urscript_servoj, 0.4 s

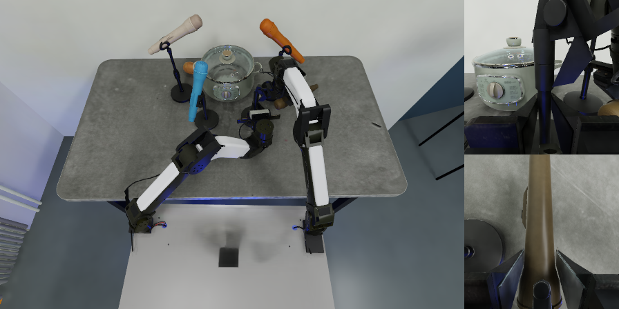R joints 13 144 138 -73 25 69, 532 -257 68, 23 -36 -90, -85 -52 -1, 39. L joints -56 146 97 51 -64 3, 460 -101 123, 99 14 -2, 14 -99 -1, 15. Camera -175 -23 888, 47 1 -88, 1 -100 -1
servoj([0.2344, 2.5172, 2.4158, -1.2764, 0.4285, 1.2031]) # right
rq_move(141) # right
servoj([-0.9790, 2.5510, 1.6996, 0.8953, -1.1191, 0.0579]) # left
rq_move(210) # left

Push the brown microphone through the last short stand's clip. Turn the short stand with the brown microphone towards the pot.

servoj([0.1867, 2.4071, 2.3434, -1.3240, 0.4697, 0.8245]) # right
rq_move(255) # right
servoj([-1.0820, 2.6239, 1.8400, 0.8731, -1.2681, 0.0958]) # left
rq_move(255) # left
